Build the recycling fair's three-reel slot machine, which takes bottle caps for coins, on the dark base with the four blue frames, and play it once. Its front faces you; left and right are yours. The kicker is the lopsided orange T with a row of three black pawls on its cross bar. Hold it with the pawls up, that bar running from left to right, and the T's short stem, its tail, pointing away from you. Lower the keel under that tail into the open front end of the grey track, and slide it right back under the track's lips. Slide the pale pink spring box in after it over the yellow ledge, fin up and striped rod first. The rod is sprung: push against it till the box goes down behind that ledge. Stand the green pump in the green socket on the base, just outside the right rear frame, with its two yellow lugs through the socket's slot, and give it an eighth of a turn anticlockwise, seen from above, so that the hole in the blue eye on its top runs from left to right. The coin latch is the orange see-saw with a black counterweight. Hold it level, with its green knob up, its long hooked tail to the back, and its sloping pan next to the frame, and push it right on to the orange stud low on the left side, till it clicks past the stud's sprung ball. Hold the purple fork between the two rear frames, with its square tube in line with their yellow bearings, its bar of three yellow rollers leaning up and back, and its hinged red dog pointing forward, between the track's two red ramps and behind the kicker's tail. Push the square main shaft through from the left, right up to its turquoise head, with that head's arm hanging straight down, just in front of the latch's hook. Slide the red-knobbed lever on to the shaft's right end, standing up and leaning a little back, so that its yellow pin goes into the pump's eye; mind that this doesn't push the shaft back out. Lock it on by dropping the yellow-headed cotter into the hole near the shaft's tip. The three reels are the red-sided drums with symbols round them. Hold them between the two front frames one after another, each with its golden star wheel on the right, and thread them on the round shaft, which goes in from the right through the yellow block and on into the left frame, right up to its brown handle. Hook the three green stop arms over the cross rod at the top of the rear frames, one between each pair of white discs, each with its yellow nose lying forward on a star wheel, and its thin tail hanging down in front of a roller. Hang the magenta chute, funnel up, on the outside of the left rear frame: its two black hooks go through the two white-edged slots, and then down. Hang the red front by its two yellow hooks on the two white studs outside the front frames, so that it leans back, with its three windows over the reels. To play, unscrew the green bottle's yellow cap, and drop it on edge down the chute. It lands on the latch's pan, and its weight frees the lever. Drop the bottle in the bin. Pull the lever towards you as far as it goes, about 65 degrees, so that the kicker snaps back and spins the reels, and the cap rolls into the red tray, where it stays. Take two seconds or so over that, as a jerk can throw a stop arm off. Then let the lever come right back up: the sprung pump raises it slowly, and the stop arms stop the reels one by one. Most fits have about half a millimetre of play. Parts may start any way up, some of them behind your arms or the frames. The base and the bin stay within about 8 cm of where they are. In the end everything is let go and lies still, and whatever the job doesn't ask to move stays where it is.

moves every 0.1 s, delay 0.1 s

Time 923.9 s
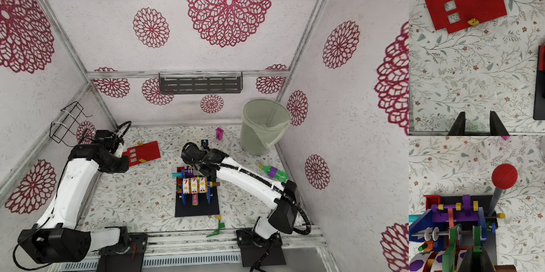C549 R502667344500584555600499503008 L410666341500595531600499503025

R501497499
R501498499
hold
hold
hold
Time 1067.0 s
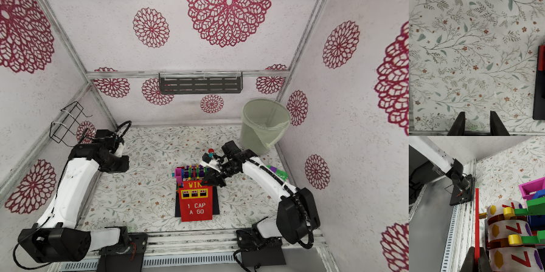C549 R499667322414543472494546589005 L410666341500595531600499504025

R500507506506501499497
R500506506506501499497
R500504506506501499497
R499502506507500499497
R499501506506500499497
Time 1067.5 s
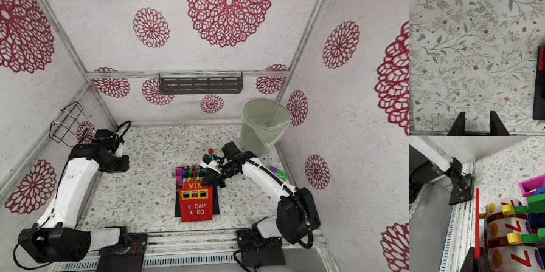C549 R499669322414543472494546589005 L410666341500595531600499504025

R500501506506501499497
R500501507506501499497
R500502507506501499497
R499502506506500499497
R499502506505500499497
R499502506505500499497
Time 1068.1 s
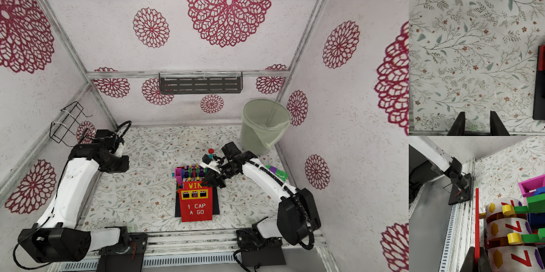C549 R499669322414543472494545589005 L410666341500595531600499504025

R500501506505500500497
R500501506505500500497
R500501506505500500497
R500501506504500500497
R500500500500500500497
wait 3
R500499500
R500497499501500500497
R500494498502500500497
R500492498503501500497
R500492498
R500489498503501501497
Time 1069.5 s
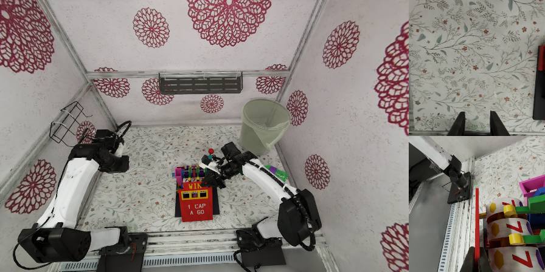C549 R499668322415545473495543590005 L410666341500595531600499504025

R500488498503501502497
R500487500
R501486502
R501486503
R501484504
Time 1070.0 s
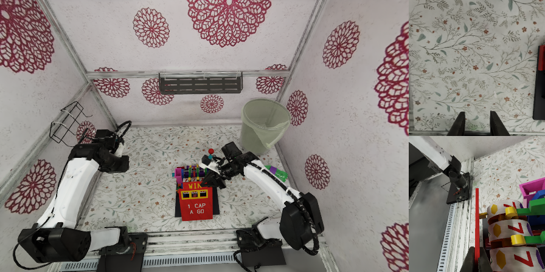C549 R499667321415545475495541591004 L410666341500595531600499504025

R500484506
R500485509
R500487511
R500489513
R501489512502501502497
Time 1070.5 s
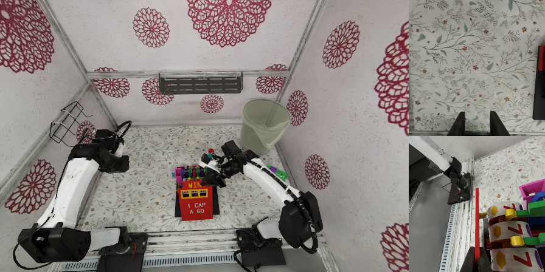C549 R499666322415546474495543590004 L410666341500595531600499504025

R501489511503501503497
R501489510504501503497
R501489510504501503497
R501489510504501503497
R501489510504501503497
R501489509504501503497
R501489510504501503497
R501489509504501503497
R502489508504501503497
R501488505504501502497
R500488502504500502497
R500488502504500502497
R500487500505500502497
R500487497505500502497
R500485498504500502497
R500485499503501502497
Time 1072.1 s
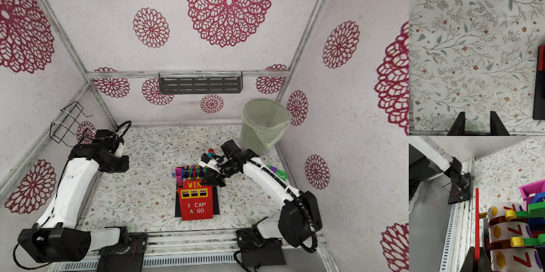C549 R499665322415546474495541591004 L410666341500595531600499504025

R501488502
R502491497493501501497
R502492496492501501497
R502493498492501501497
R501494499492500501497
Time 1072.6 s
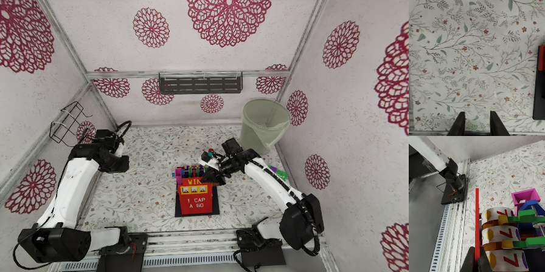C549 R499663324414547479495534594004 L410666341500595531600499504025

R501495500492500501497
R501495501492500501497
R501495501493500501497
R501495500494500501497
R501495499495500501497
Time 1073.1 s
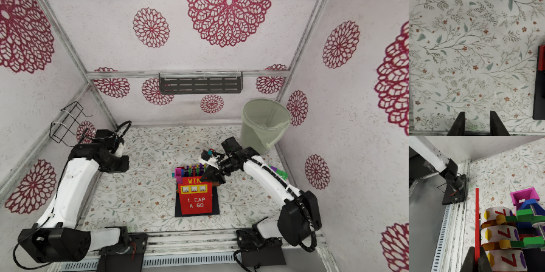C549 R498663325415547477495536593004 L410666341500595531600499504025

R501495498495501502497
R501495498495501502497
R501495498495501501497
R501495498495501501497
R500495498496500501497
R500497497496500501497
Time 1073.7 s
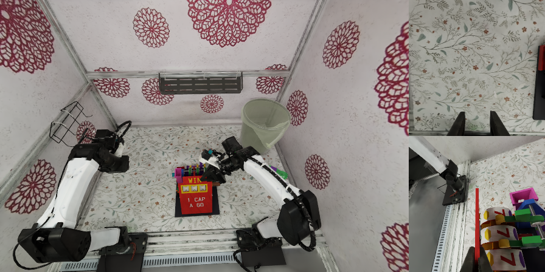C549 R499663326414546477495537593004 L410666341500595531600499504025

R500498497496500501497
R500499496496500501497
R500500496496499500497
R499500496496499500497
R499500495497499500497
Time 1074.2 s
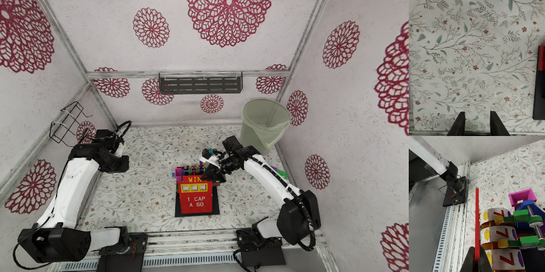C549 R499662326414546477496538593004 L410666341500595531600499504025

R500500495
R500500495
R500500495
R500500495
R500500495
R500500496
R500500497
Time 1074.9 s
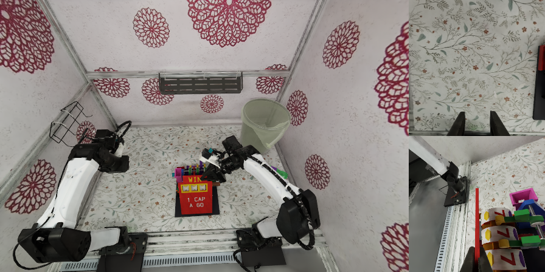C549 R499662326414546477496539592005 L410666341500595531600499504025

R500500498
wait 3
R499501498
R499502497
R499504497499499500497
R498505496
R498506497
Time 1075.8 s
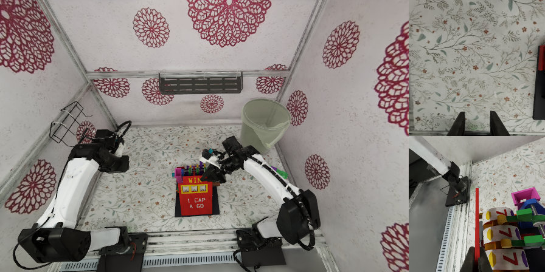C549 R499662325414545476495540592005 L410666341500595531600499504025

R498508497
R498508499
R498508500
R498508500
R498508501
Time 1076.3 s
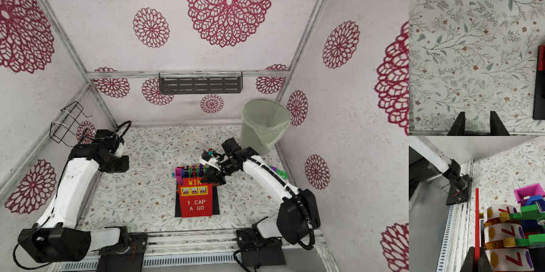C549 R499665324415545475495541591005 L410666341500595531600499504025

R498507501
R498506501
R499507501
R499507500
R499508500
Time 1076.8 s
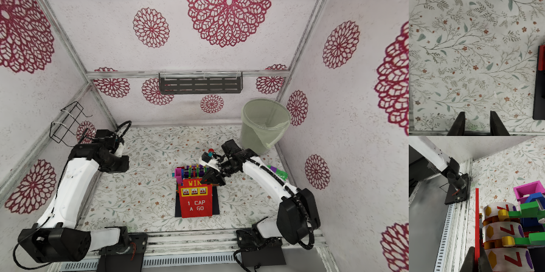C549 R499667324414545475494541591005 L410666341500595531600499504025

R499508500
R499506500
R499504500
R499502500
R499502500
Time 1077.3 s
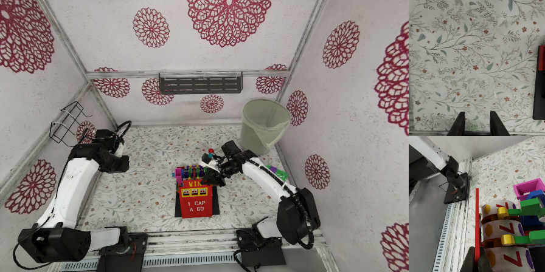C549 R499669324414545475494540591005 L410666341500595531600499504025

R499502501
hold
hold
hold
hold
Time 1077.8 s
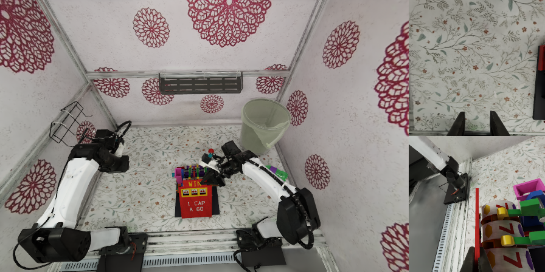C549 R499669324414545475494541591005 L410666341500595531600499504025

R500501500500500499515
R500501500500500499515
R500501500500500499511
hold
hold
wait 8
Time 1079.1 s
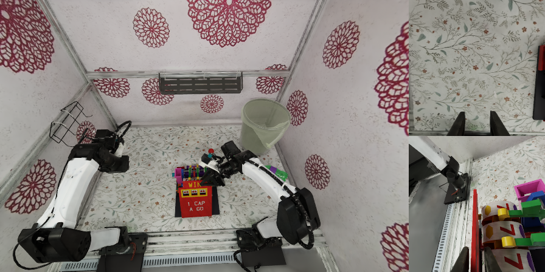C549 R498669324414545474494540591018 L410666341500595531600499504025

hold
hold
hold
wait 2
R503498503
R506496504
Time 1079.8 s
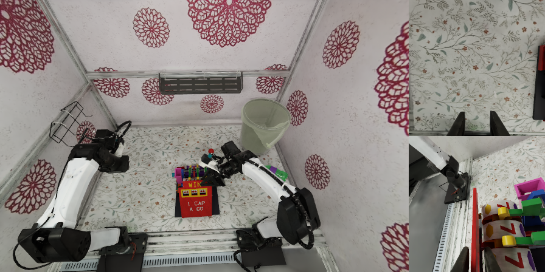C549 R499669324415545474494541591018 L410666341500595531600499504025

R513491505
R519486507
R527481506501500500500
R533478504
R538488501501500496513
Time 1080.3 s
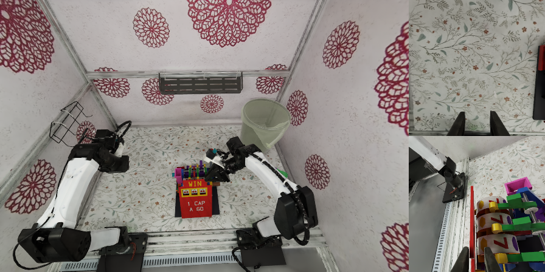C549 R505665328415547477497540592018 L410666341500595531600499504025

R542501498501501491513
R543512495501501487507
R532511495501500489500
R532512497502500488514
R535513499502501487514
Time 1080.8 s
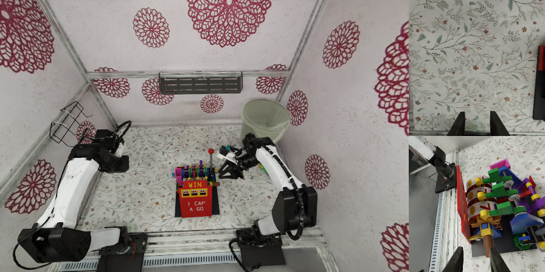C549 R521665331419557484507536593036 L410666341500595531600499504025

R543515503502503484507
R533511501502502488500
R533512500501501487513
R536514500501501486513
R543515502502503484508
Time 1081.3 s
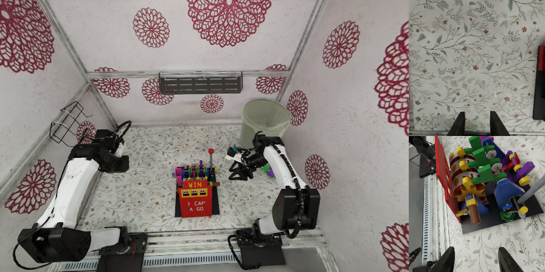C549 R534669335429570491518530594055 L410666341500595531600499504025

R533512501501502488500
R533513500501501487514
R536513502501501486513
R544515504502503484507
R534512503502502488500
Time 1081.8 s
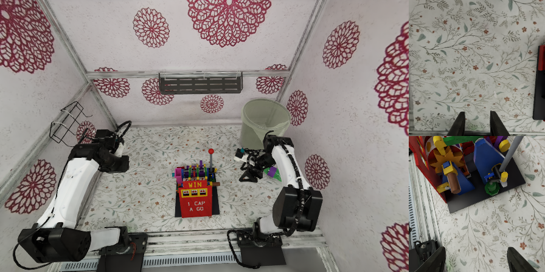C549 R547674337440580497528524593069 L410666341500595531600499504025

R535513504502501487513
R537514506503502486513
R544516507503503484507
R535513506503502487500
R535514506502501487500
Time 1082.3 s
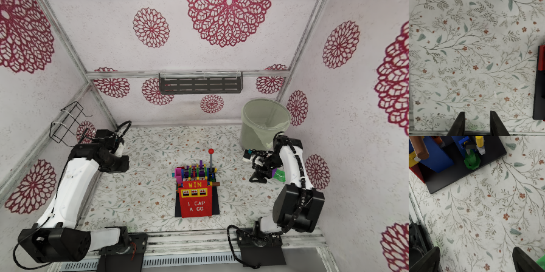C549 R561678340453588505537515592081 L410666341500595531600499504025

R538516507502502486500
R545518508503503484500
R536515506502502487500
R536515505502502486500
R539518505501503486500
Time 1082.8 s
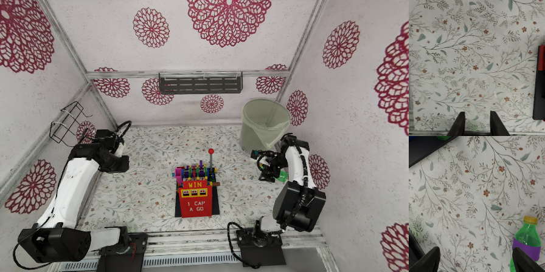C549 R575681343468594512544504590081 L410666341500595531600499504025

R545520505502504484500
R536517504501503487500
R537517505501502486500
R540517506502503485500
R547520507502504484500
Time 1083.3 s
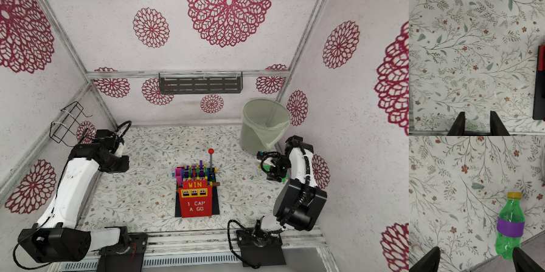C549 R588685346484597517549493587081 L410666341500595531600499504025

R537516504501503487500
R538515506502503486500
R540515507502503485500
R536515505502503487500
R534514505501502488500
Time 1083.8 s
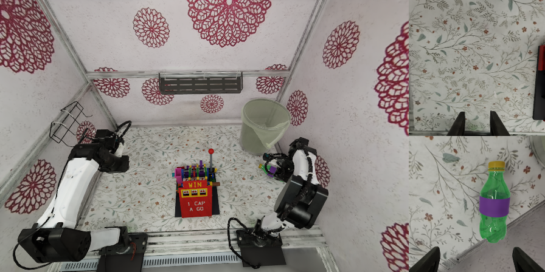C549 R601690349500598521553482583081 L410666341500595531600499504025

R531512505502502488500
R525516505501501490500
R519521504500501493500
R514521504500500495500
R511519504500500496500
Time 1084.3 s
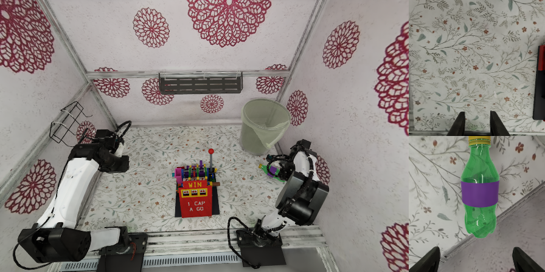C549 R609695351510597522553476581081 L410666341500595531600499504025

R509515503500500497500
R508514502500499497500
R507514501
R506515500
R506514501
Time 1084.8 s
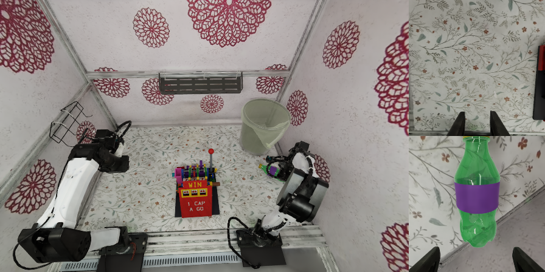C549 R611700353511597523552475581081 L410666341500595531600499504025

R506513500
R505510499
R505508498
R504506498
R504506497
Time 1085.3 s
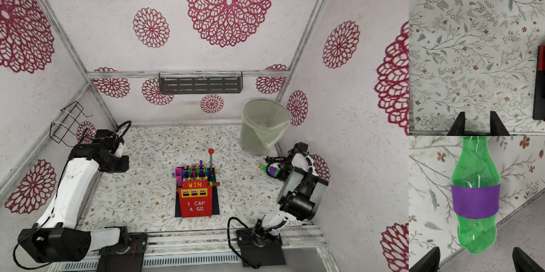C549 R611702354511597523552474581081 L410666341500595531600499504025

R504506497
R504506497
R503506497
R502503498
hold
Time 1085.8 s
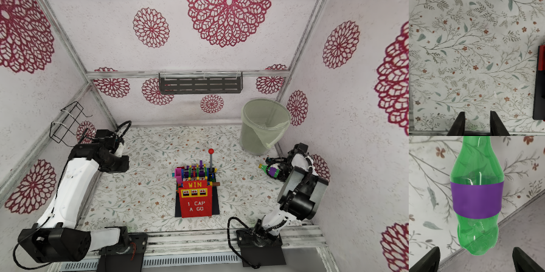C549 R612703353512597522552474582081 L410666341500595531600499504025

hold
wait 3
R500505502
R500510504
R501517506
R500519507
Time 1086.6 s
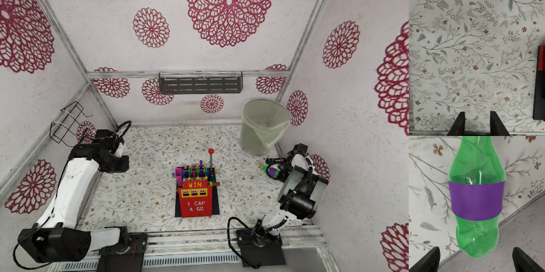C549 R613705353513597522551474582081 L410666341500595531600499504025

R501517508
R501510507
R501507507
R501507506
R500508505
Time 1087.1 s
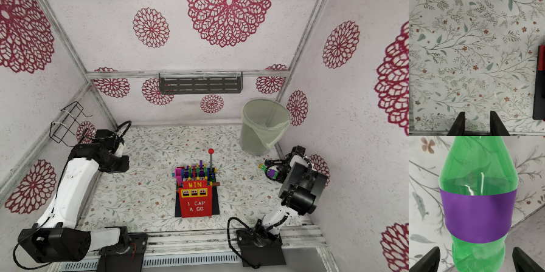C549 R614711355513597522551474582081 L410666341500595531600499504025

R500510504
R500509504
R500509504
R499506504
R499504503
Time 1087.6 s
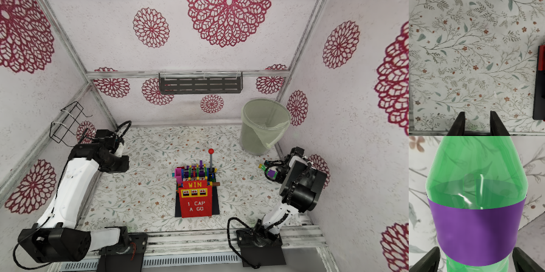C549 R614715355513597522551475582081 L410666341500595531600499504025

R499501503
R498501502
R498501501
R498501501
R498501501
R498501501
R498501501
